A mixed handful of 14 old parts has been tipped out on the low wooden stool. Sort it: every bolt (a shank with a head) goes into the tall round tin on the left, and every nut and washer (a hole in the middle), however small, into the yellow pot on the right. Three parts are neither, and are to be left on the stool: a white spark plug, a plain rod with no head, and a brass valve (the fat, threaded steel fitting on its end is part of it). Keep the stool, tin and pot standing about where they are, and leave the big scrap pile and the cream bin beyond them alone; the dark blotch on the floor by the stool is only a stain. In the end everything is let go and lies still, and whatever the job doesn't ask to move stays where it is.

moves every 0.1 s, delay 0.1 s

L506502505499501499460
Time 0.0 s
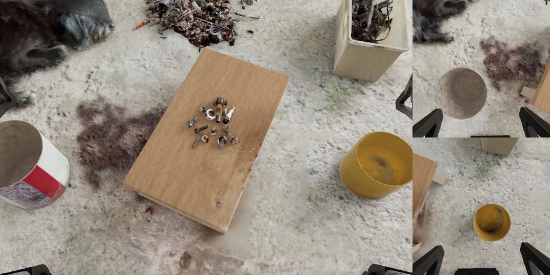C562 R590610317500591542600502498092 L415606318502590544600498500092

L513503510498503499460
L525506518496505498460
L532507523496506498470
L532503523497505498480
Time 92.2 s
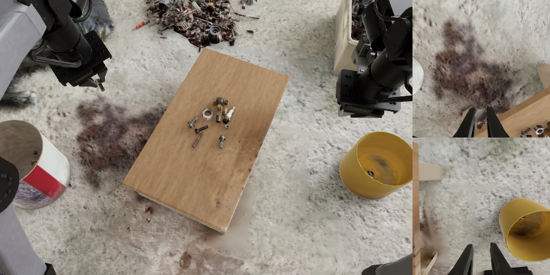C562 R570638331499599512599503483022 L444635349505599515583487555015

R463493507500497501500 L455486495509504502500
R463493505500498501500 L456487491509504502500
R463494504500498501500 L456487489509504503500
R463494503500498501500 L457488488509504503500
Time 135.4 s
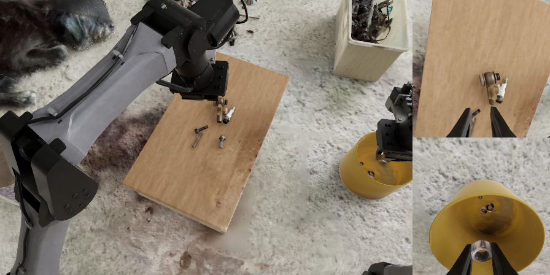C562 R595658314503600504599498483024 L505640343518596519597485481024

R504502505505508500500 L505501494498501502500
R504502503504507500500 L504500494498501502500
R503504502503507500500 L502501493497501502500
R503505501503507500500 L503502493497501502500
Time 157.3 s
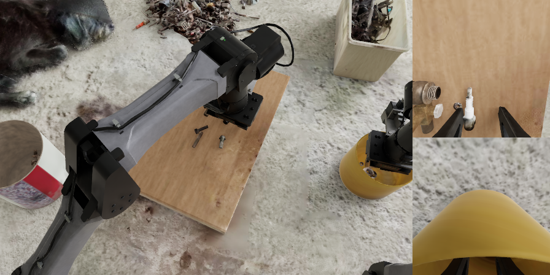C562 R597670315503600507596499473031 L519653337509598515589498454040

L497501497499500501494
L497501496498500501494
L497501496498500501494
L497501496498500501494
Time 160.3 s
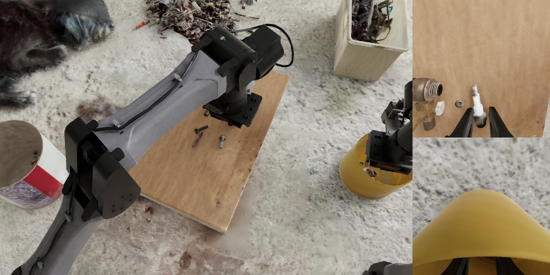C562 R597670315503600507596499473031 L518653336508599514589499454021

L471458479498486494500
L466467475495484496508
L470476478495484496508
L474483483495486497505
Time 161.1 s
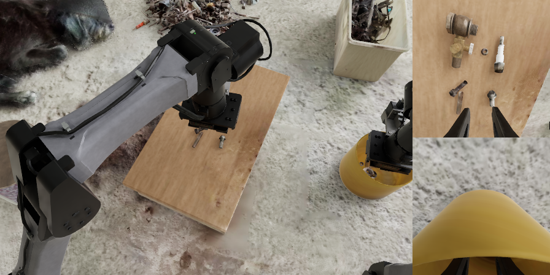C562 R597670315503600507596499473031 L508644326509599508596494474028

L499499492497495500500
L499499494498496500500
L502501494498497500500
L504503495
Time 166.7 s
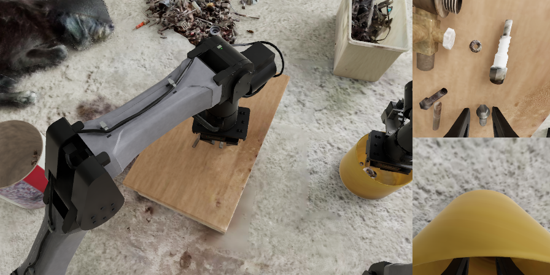C562 R597670315503600507596499473031 L511654323502600499598498481027

L500500500500500500492
L500500500500500500492
L500500500500500500492
L500500500500500500492
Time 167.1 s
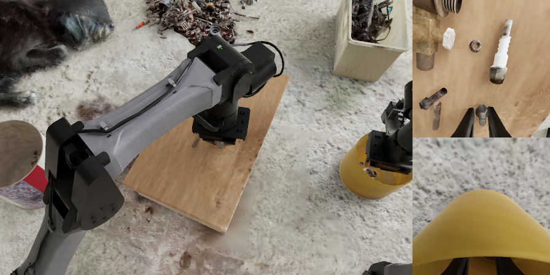C562 R597670315503600507596499473031 L511654323502600499598498481015

L500500500500500500494
L500500501500500500495
L500500501500500500495
L500500501500500500495
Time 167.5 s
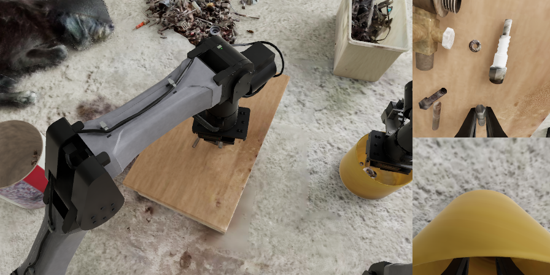C562 R597670315503600507596499473031 L511654323502600499598498481013

L500500500500500500506
hold
hold
hold
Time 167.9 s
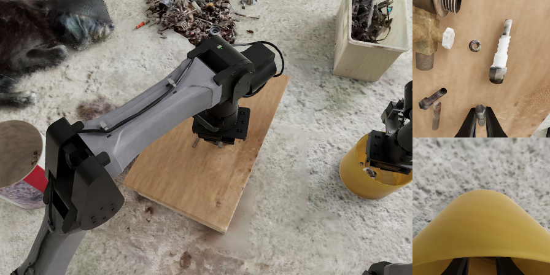C562 R597670315503600507596499473031 L511654323502600499598498481013

R501493500 L500494501501501499500
R501486501 L500488501502501498500
R501468501500498500500 L499474500505503495500
R500452502500497499500 L499459500507504492500
R499440499500495499500 L489445506510504490500
R498438493498493500500 L478437513512503489500
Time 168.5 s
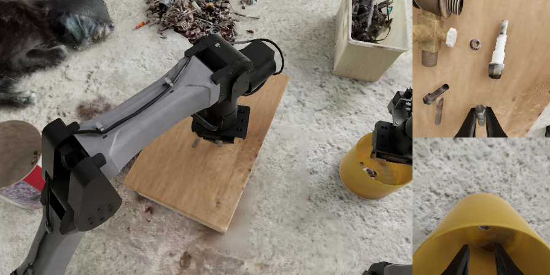C562 R598661318504599511596499474031 L511650323504600501598496480013

R495448489495491500500 L467450520510500492500
R491458489493489501500 L458469526507497495500
R489466490493488501500 L456488527503495499500
R483478497494486501500 L458496525502495500500
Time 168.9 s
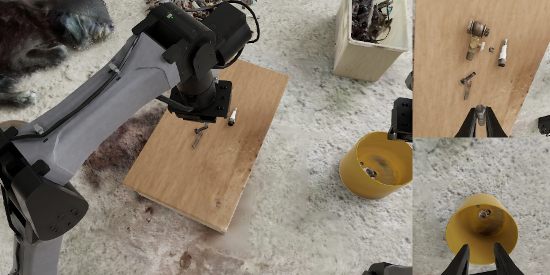C562 R597641320505599514598498481031 L500636329511599510598491483013

R479490504494484501500 L461493524504496499500
R476499510494483501500 L461488523505496498500
R475502514494483501495 L460484523507495497500
R475501516496484500495 L459484522507495497500
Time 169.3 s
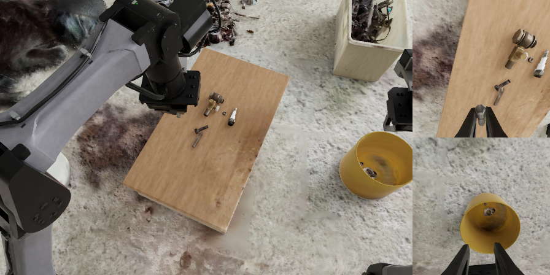C562 R591637323504599513600497497029 L486637334508599509599493491013

R475500517497484500491 L459487521507495497500
R475500516498484500493 L459488521508495497500
R475501516498484500500 L459489519508495498500
R474502516497484500500 L459489518508496498500
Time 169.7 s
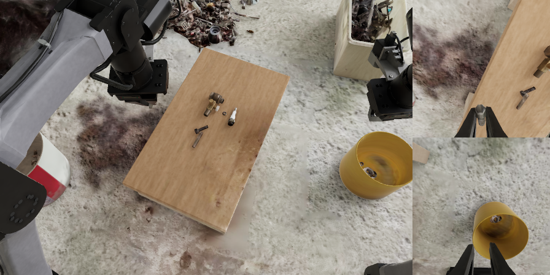C562 R583636328502599515599496512020 L471636338506599510600494500013

R472502516497484500500 L458488517508495498500
R470503515497484500500 L457489515509495498500
R470503513497484500500 L456490514509495499500
R469503512498484500500 L457490511509495499500
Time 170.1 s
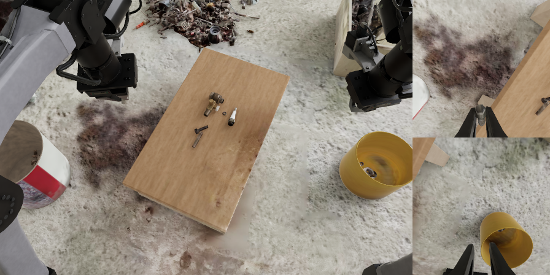C562 R574635333500599516596495528020 L457635340505599511599494508013

R469503512498484500500 L456490511509495499500
R468504511498484500500 L456491509509495500500
R467504512498484500500 L455491506509495500500
R466505510497484500500 L456492504509495500500
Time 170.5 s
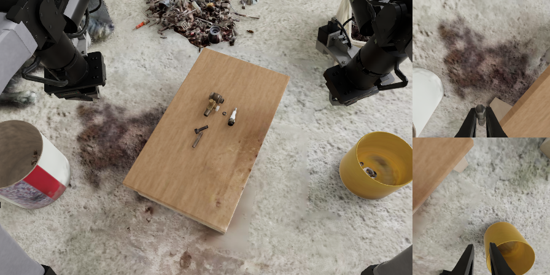C562 R565634336499598518591494540020 L444635340504599513599494516013

R465505509497484500500 L456492503509495501500
R464506507497484500500 L456493501509494501500
R464506506498484500500 L456494499509494501500
R464506505498484500500 L456494498508494502500
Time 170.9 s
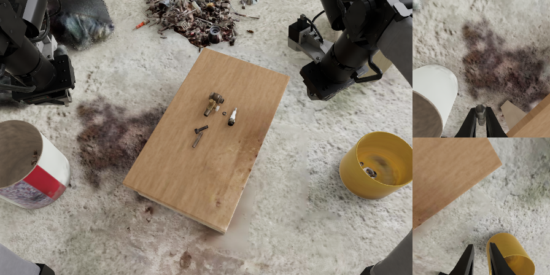C562 R553634339496598519583493555020 L428635336501599515596495526013

R463507504498484500500 L456494496509494502500
R462507504498484500500 L457495494509495503500
R462508503498484499500 L457496491508494503500
R462508501498484499500 L457496490508494503500
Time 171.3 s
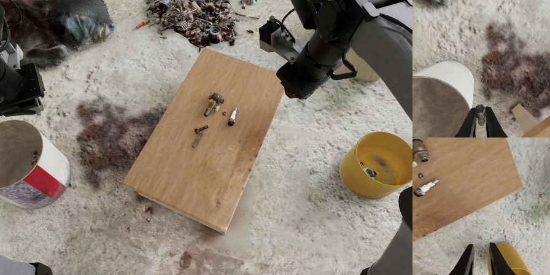C562 R543633340493598520575492566020 L416635332499599516594495534013

R461508500498484499500 L458497489509494504500
R462509498497484499500 L459498487508494504500
R459512498497483499500 L466509490508498505500
R458515497496483498500 L471519494508502506500
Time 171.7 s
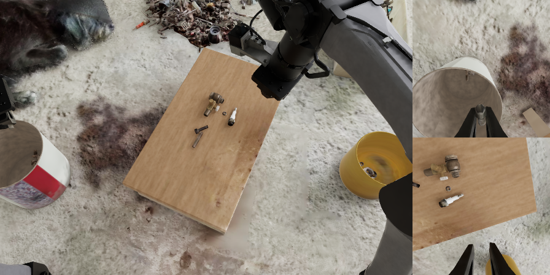C562 R530633340490597521562490578020 L403636324496598518590496544013

R461517496496485498500 L478525498507505506500
R470521498494489497500 L483523505508507506500
R480524499493493497500 L487517512509508506500
R486525501492495497500 L490513514509507506500
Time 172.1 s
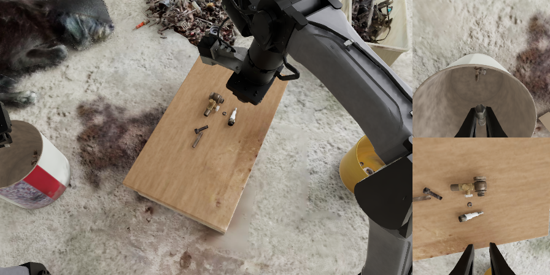C562 R520636339489598518553490584020 L400646320495599515591498541013

R489524499492496497500 L491510513509506505500
R489521498493496497500 L492508512509505505500
R490519497494497497500 L492506511508504504500
R492516497495497498500 L492501510508503504500
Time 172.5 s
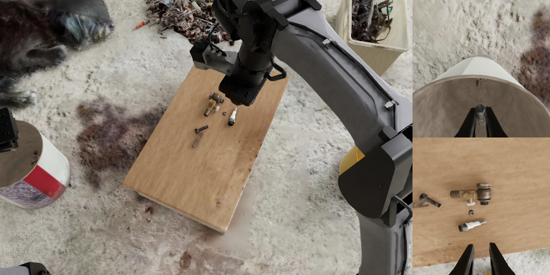C562 R518640340490598515551492586020 L400652320495598517593499537013

R493516497495497498500 L493500510508503504500
R493517497494498498500 L493502509507503504500
R492519498494498497500 L493504507507503504500
R492519498494497497500 L493504508507503504500
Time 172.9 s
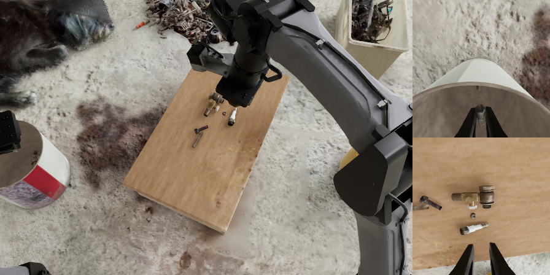C562 R517642340491599513550493586020 L399654321494598518594499535013

R494517496494498498500 L493501508507503503500
R496513496495498498500 L493497509507502503500
R496511496496498498500 L493495509507501503500
R496512496496498498500 L494495508506501503500
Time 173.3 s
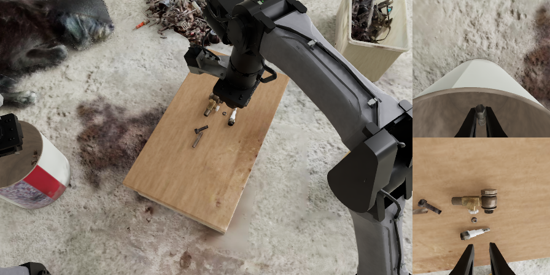C562 R516643340492599512549494587020 L399656321494598518594500533013

R496512496496498498500 L494495507506501503500
R497511497496498498500 L494495507506501503500
R497512497496498498500 L494495507506501503500
R497511497496499498500 L494495507506501503500
R497512497496499498500 L494495507506501503500
R497512497496498498500 L494496506505501502500
R497512497496499498500 L495497504504500502500
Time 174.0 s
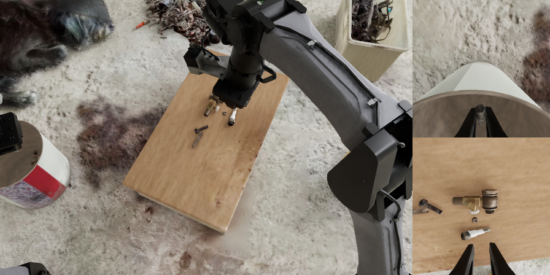C562 R516643340492599512549494587020 L399655322493597522595500532013

R497512497496499498500 L497499503
R497512497496499498500
R497512497496499498500
R497512497496499498500
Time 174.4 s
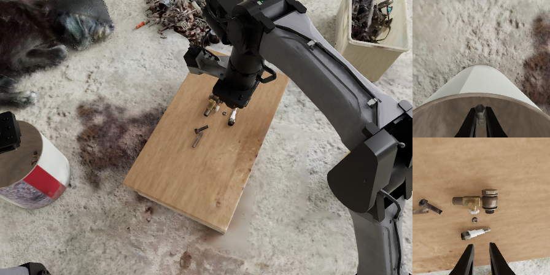C562 R516644340492599512549494587020 L398655322492597523595500532013

R497510497496499499500
R498506497497499499500
R499501498
hold
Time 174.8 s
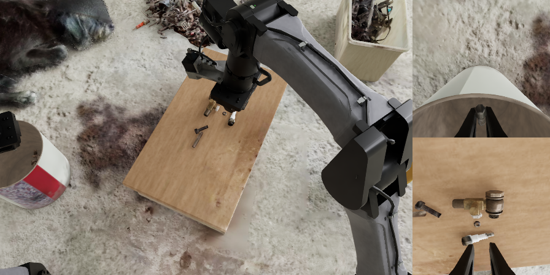C562 R515646339494599509549495587020 L398655323492597524595500532013

hold
hold
hold
R497502499 L500503500
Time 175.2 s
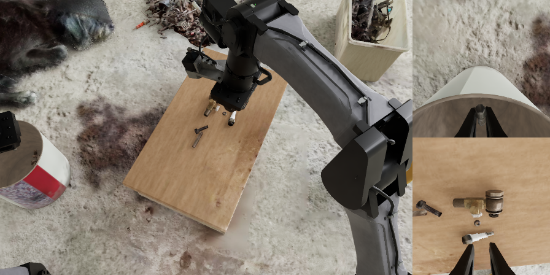C562 R515646339494599509549495587020 L398655323492597524595500532013

R495502500 L500506499
R495502500 L500507500
R494502500 L500507500
R495502499 L499507502
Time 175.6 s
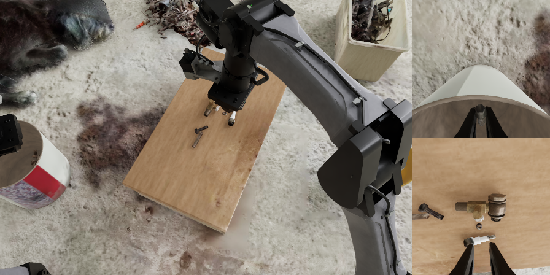C562 R514647339494599508548496588020 L398657322492597523595500532013

R495501500 L499507502
R497503500 L499508502
R499505500498501500500 L499509502
R500506500 L499509501
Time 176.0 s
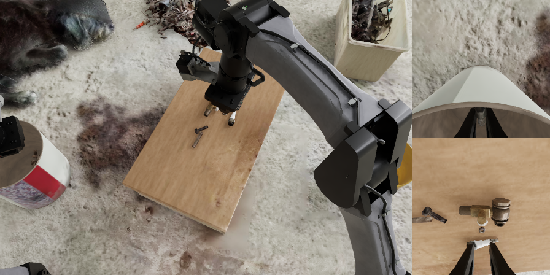C562 R512647339493599508547496588020 L398658322492597524595500532013

R500508501 L500510501
R501507501498501499500 L499510502
R501506501 L499510502
R501507501498501499500 L499511502
